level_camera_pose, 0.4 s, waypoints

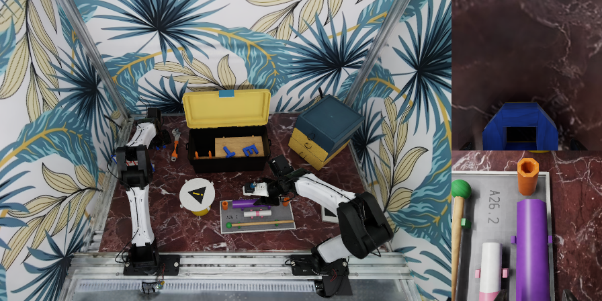R 98 897 374, -60 80 1, -6 -6 100, 39. L -345 960 691, -12 95 29, 93 0 36, 65. Camera 974, -2 83 56, 100 2 0
R524724344440580501494494600039 L414740423488595529593500536065

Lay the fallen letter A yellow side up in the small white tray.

R524724344440580501494495600038 L414740423488595529593500537051
